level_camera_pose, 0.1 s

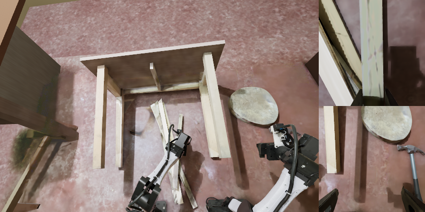R 384 838 143, 0 87 49, 100 -1 3, 92. L -34 1096 183, 1 97 23, 99 3 -14, 28. Camera 1150, -13 91 40, 99 14 0
R596709286500587549600499503092 L492774296501597523599503486028

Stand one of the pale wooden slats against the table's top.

L493769297503596527599501487000
